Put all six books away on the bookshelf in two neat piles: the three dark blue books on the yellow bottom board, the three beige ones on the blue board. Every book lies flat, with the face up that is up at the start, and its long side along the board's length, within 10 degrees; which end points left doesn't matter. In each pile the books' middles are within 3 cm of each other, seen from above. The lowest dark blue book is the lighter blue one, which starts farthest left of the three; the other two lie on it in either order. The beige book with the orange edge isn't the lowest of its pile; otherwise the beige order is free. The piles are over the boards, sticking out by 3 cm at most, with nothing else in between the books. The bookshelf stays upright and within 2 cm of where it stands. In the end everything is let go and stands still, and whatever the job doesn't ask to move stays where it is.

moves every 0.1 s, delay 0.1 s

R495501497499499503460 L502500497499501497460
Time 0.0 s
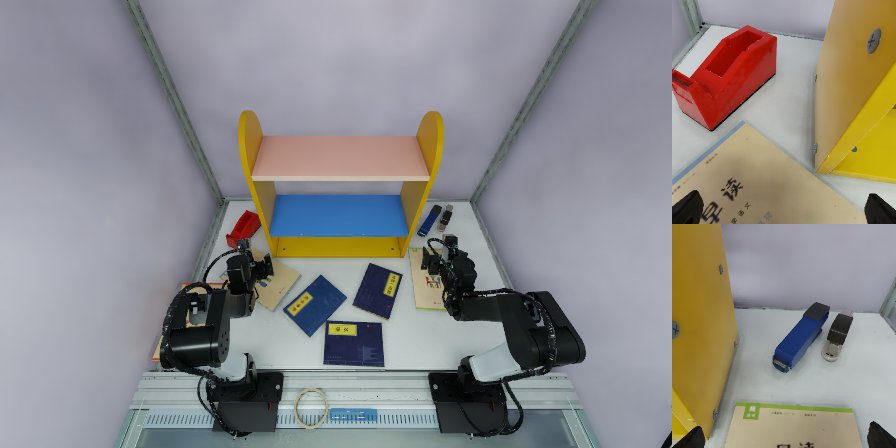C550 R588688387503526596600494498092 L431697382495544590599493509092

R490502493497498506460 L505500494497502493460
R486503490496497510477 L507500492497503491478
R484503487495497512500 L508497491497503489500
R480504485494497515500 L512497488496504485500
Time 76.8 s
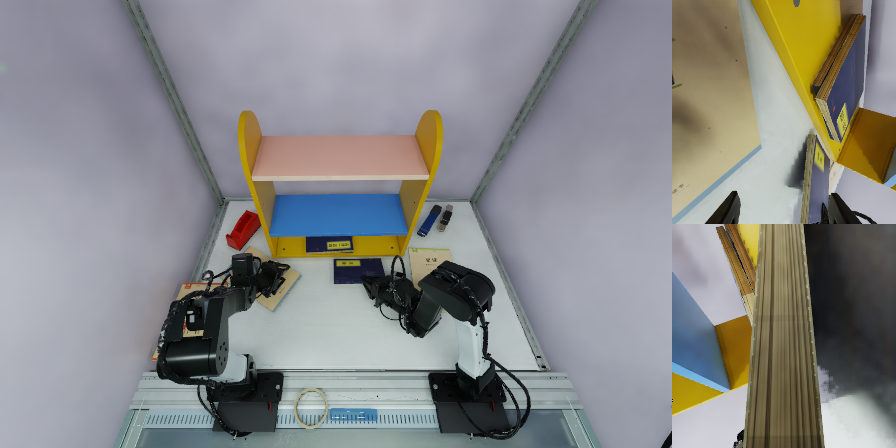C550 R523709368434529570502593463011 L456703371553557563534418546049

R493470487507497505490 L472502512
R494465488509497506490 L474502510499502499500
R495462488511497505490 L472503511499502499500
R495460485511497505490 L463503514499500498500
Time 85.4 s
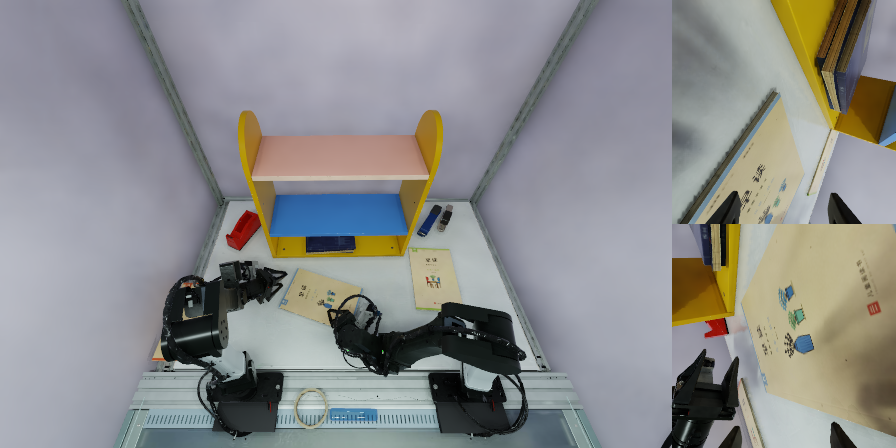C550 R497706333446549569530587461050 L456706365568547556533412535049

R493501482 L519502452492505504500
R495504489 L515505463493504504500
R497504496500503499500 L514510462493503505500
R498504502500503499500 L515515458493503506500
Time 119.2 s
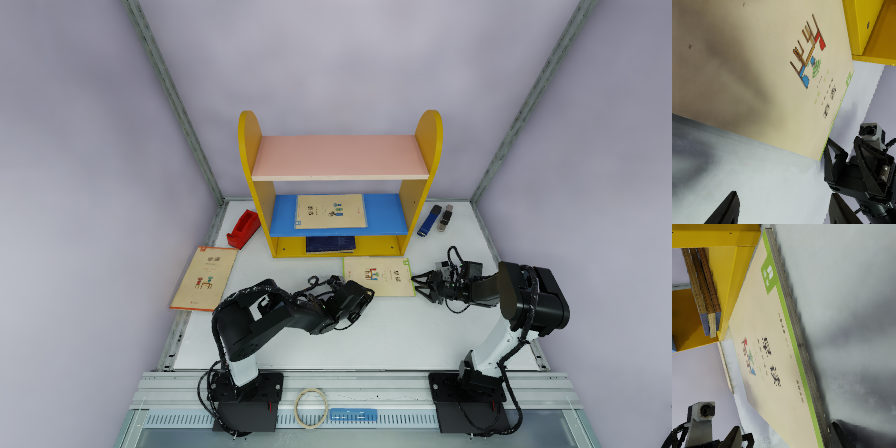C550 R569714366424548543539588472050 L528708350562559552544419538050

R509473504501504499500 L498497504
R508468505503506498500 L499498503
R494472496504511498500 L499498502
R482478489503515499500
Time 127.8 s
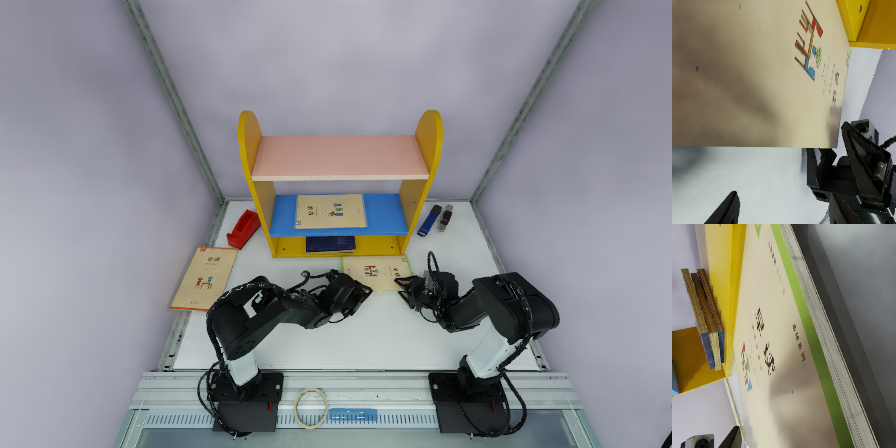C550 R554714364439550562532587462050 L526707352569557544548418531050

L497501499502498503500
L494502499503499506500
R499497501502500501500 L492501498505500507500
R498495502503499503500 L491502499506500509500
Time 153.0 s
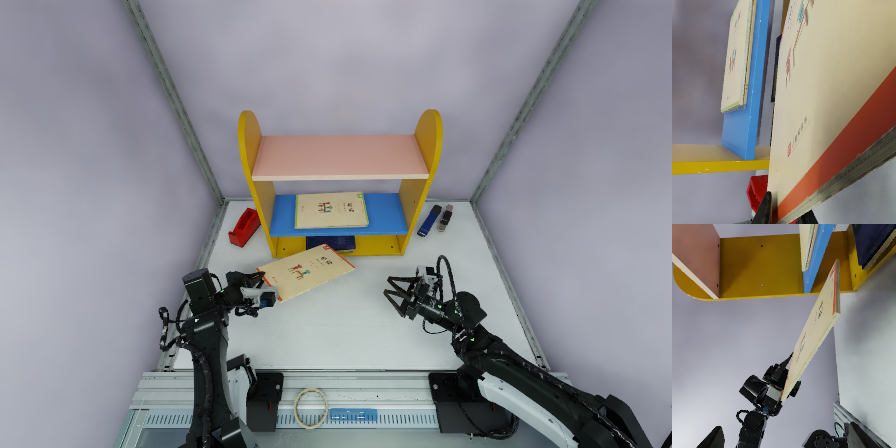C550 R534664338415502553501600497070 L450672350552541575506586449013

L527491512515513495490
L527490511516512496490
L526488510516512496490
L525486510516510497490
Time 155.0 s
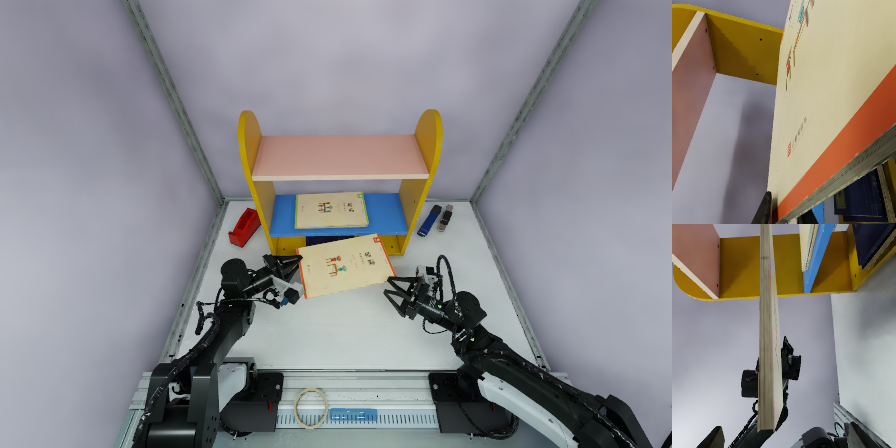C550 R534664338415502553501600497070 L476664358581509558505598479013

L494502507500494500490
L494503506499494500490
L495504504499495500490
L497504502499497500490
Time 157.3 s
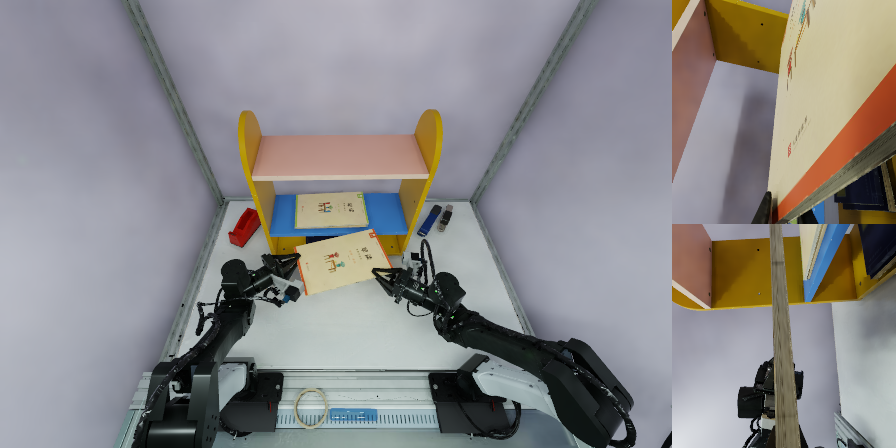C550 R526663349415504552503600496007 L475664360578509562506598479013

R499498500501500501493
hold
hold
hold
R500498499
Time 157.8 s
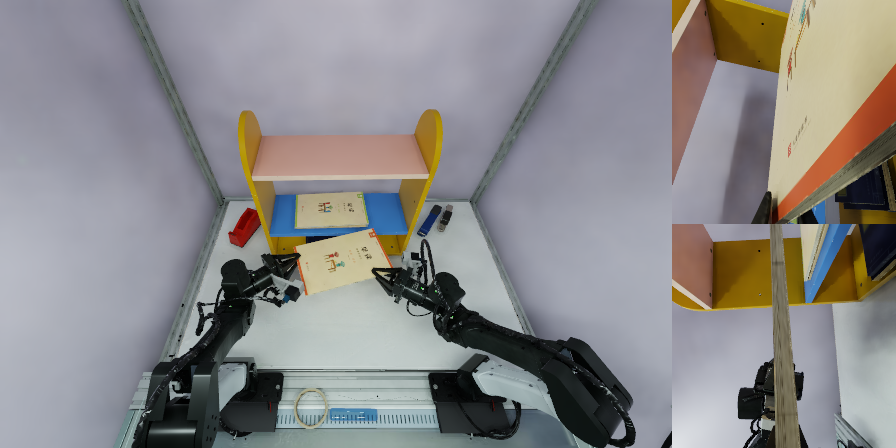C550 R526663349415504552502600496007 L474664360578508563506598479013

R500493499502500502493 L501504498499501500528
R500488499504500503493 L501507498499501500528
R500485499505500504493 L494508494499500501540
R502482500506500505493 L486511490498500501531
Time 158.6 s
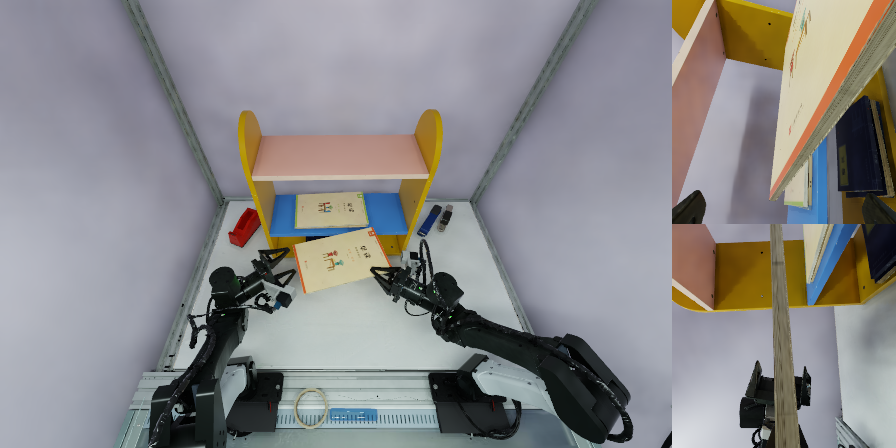C550 R524663351416504554502600497007 L468662355576505565507598483090

R492477543498510503493 L471509487494488501500
R494481546498509503493 L478512492493490500500
R497489543497508502493 L484515496492492500500
R498495543496507502493 L488516500493494500500
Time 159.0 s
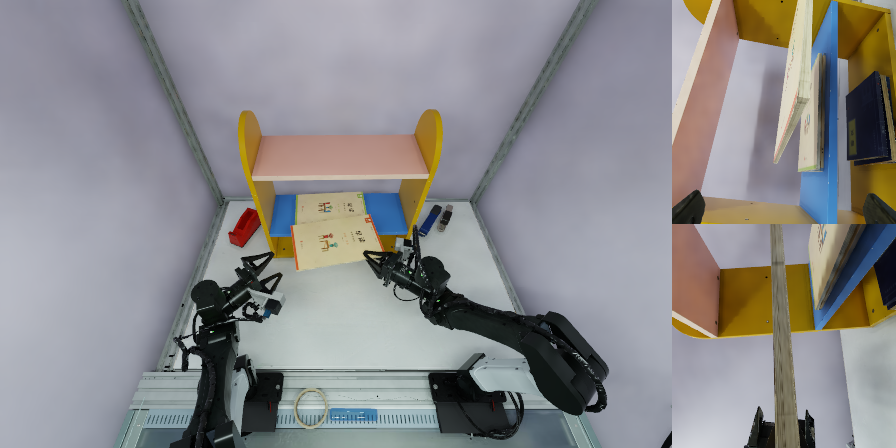C550 R520659363420504560501600495007 L460659350569504573508599487090

R499495545496508502493 L492514501494495500500
R497494548497507502493 L495513501495497500500
R499492535498505502493 L495512501496497501500
R500492535498505502493 L495511502497497501500
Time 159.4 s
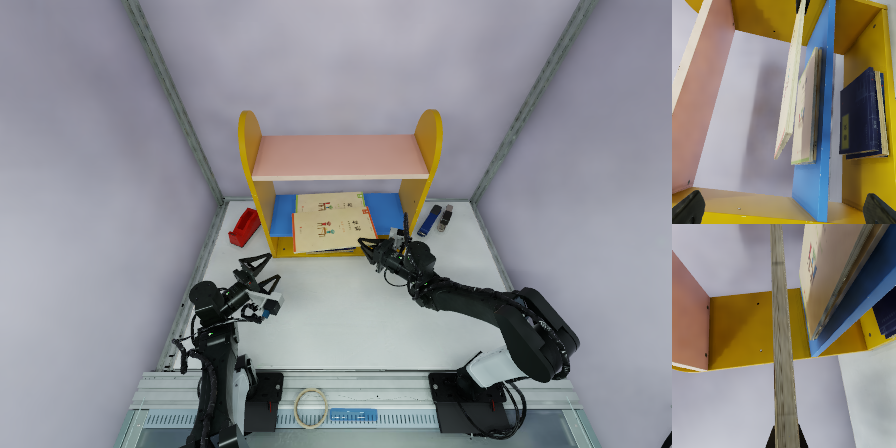C550 R517661376424508565502599490007 L459660350567506574510598483090

R499493538497505502493 L495510502497497501500
R497494546497506502493 L495508502498497501500
R501495536497505502493 L496507501498497501500
R502497535497505502493 L497505501
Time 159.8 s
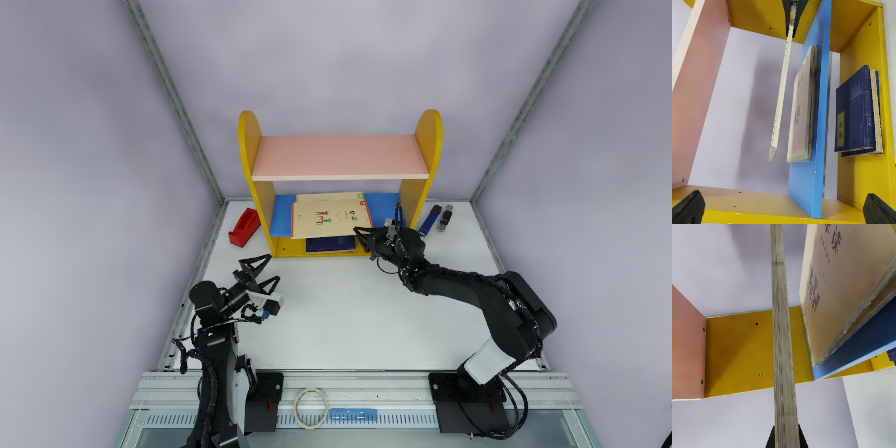C550 R514662387427510568502599487007 L458662350566508574509598482090

R500497538497505502493 L498502501
R499495541498505502493
R500499540498504502493
R503503538498502502493
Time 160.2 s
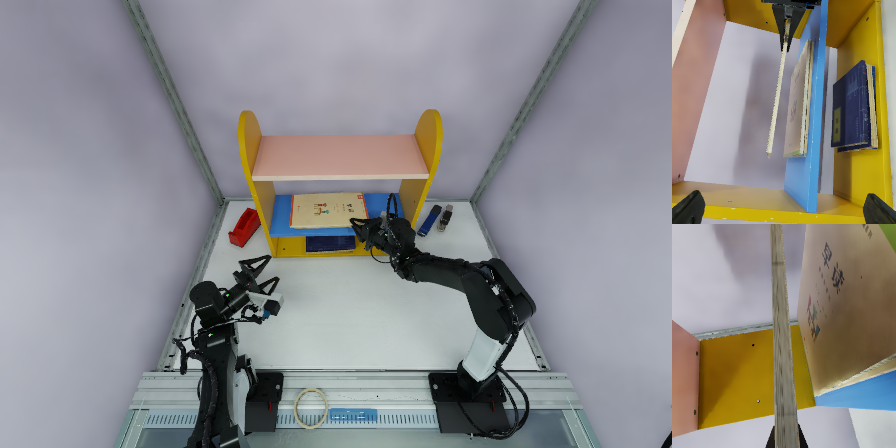C550 R512664397430512570501599484007 L458663350565509576509598481090

R504509533497501501493
R505513528496500500493
R506510513493499493493
R505504503490498486493
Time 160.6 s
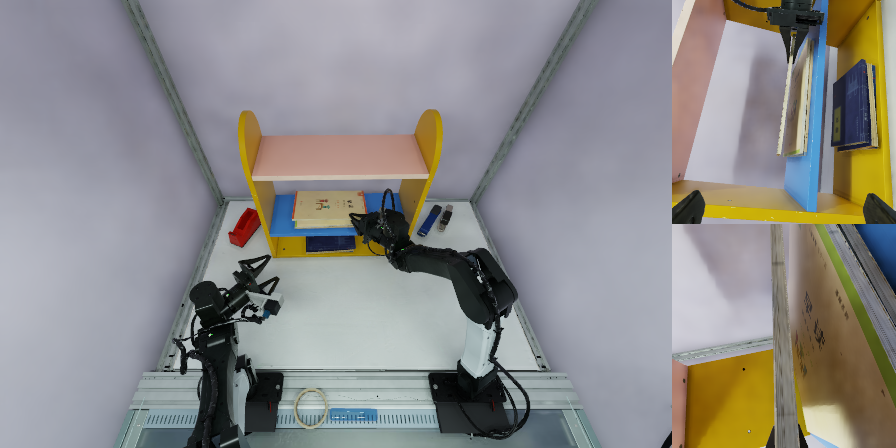C550 R512670407432516572502598481007 L457663350565509576509598481090

R505502498488498481524
R506512494485498477524
R506523492482498476518
R505528492482498476500
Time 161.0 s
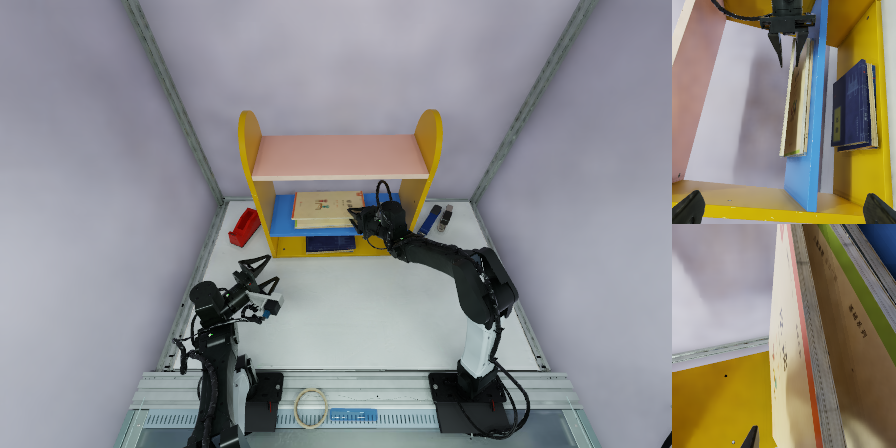C550 R511669409434530569516595474030 L457663350565509576509598481090

R507518485488499484500
R511511478493500491500
R518513467494500494500
R522504460496500496500
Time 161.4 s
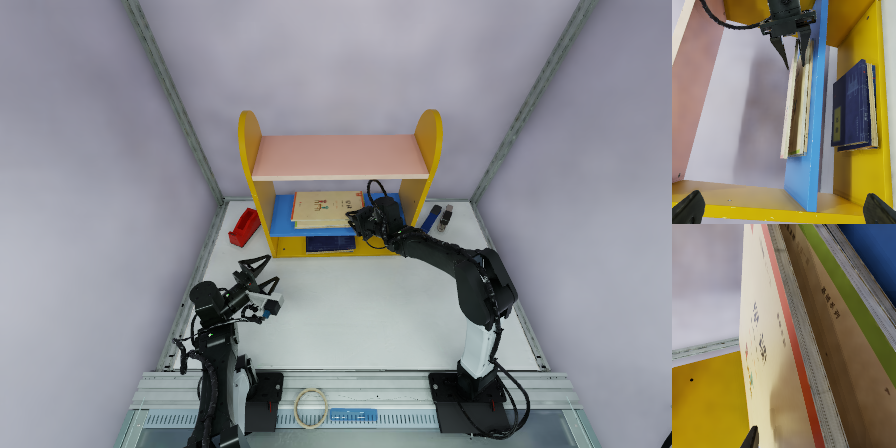C550 R511672406438543565528590468030 L457663350565509576509598481090

R522502461495500497520
R521501466496500497520
R523503465495501497540
R525506463494501496540
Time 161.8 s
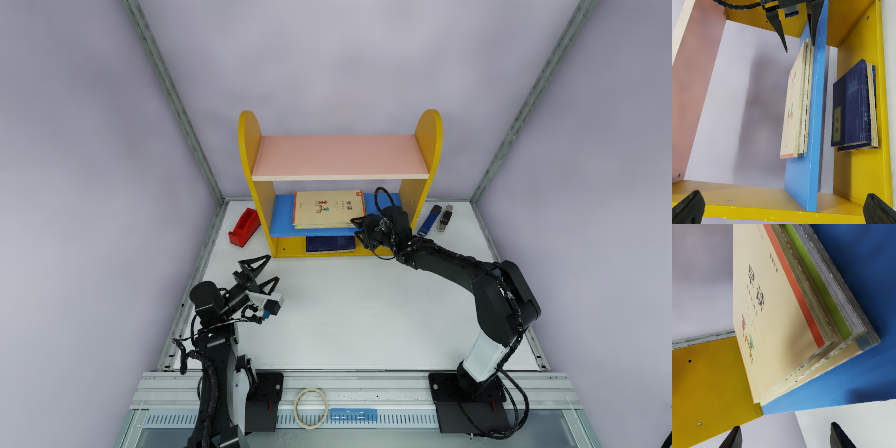C550 R515671395438544565529590467057 L457663350565509576509598481090

R523507467494501496527
R520502472495501497508
R518502476495501497500
R517503478495500497500
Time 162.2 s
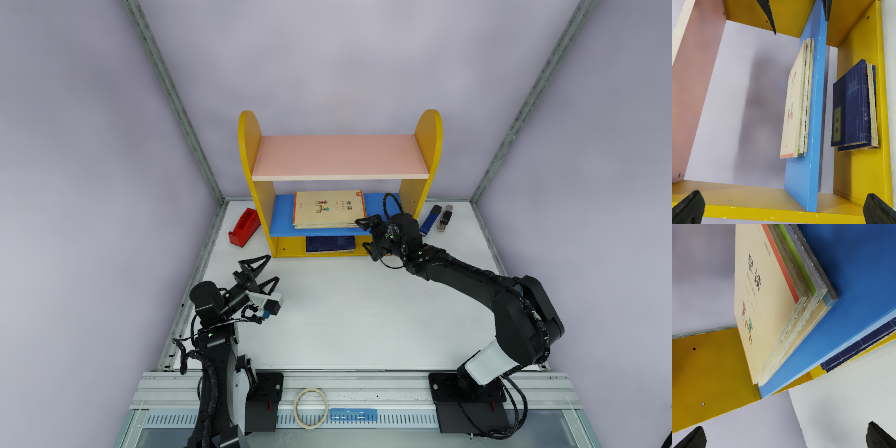C550 R520668387438543565529590468091 L457663350565509576509598481090

R515504480495500497500
R514506482494500497500
R513509483494500497500
R513510484494500497500
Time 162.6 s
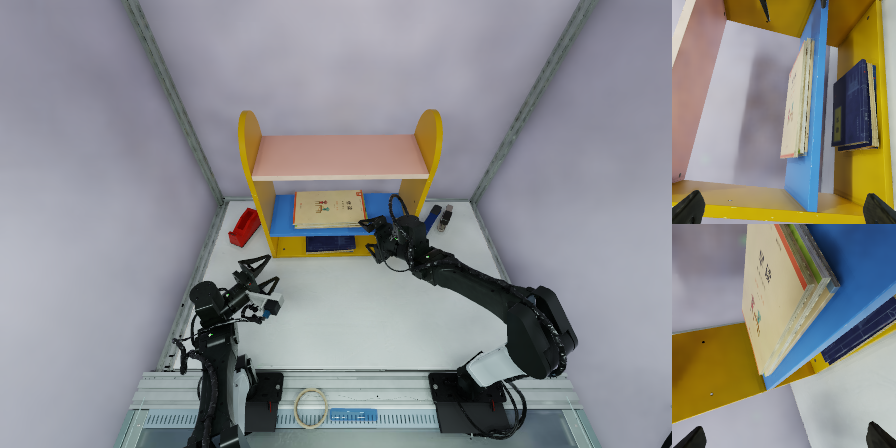C550 R522665383438542566528591470091 L457663350565509576509598481090

R512510484494500497500
R512509485494500497500
R511509486494500497500
R510511488494500497500
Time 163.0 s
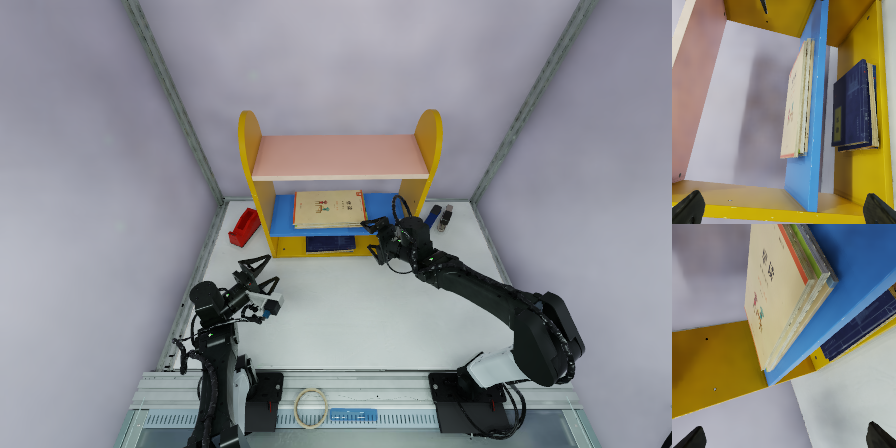C550 R523663381437541566528591470091 L457663350565509576509598481090

R509514489493500497500
R509515490493500496500
R509515490493500496500
R508514491493500497500
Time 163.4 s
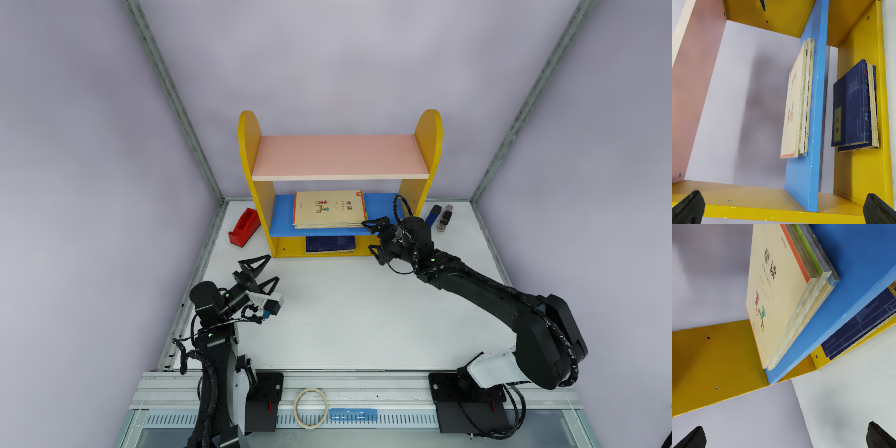C550 R523663381438541566528591470091 L457663350565509576509598481090

R508513491494500497500
R507512492495500497500
R506510494496500498500
R503506497497500499500
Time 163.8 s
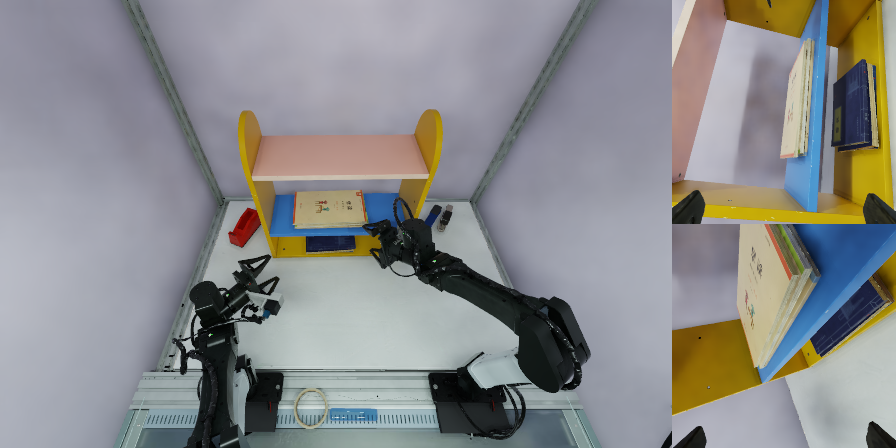C550 R525665378438545565530590467091 L457663350565509576509598481090

R502503499
hold
hold
hold
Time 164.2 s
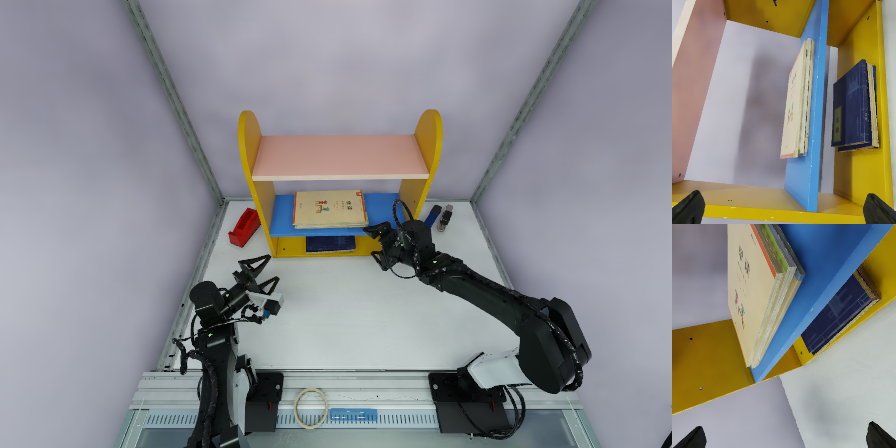C550 R525666378439547564531588465091 L457663350565509576509598481090

hold
R500498501
hold
hold
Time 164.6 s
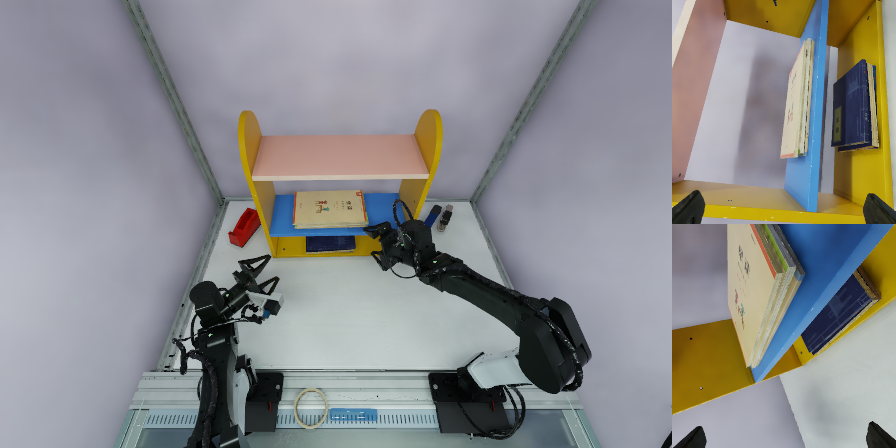C550 R525666378439547564531588465091 L457663350565509576509598481090

hold
hold
hold
hold
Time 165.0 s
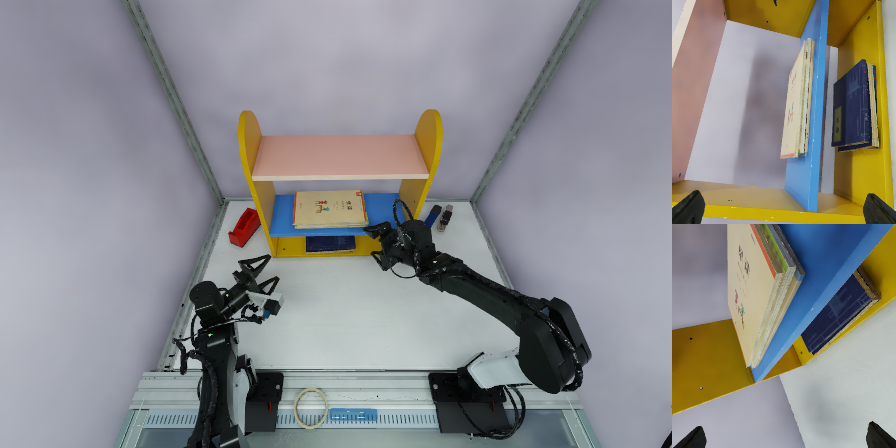C550 R525666378439547564531588465091 L457663350565509576509598481090

hold
hold
hold
hold
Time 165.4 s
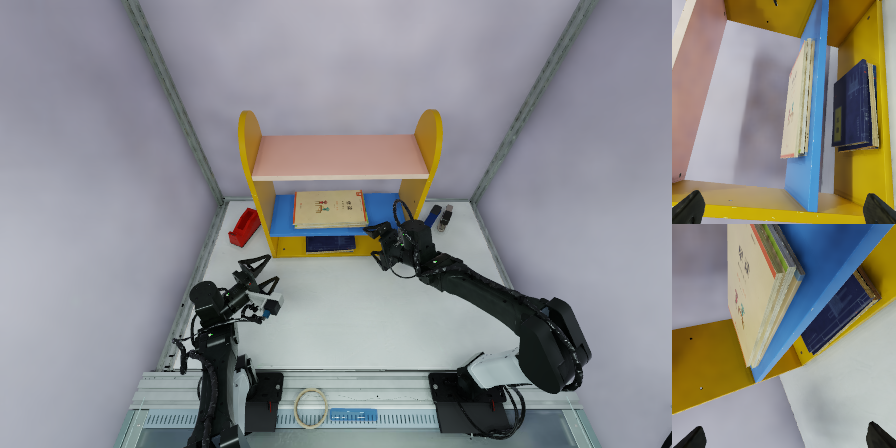C550 R525666378439547564531588465091 L457663350565509576509598481090

done
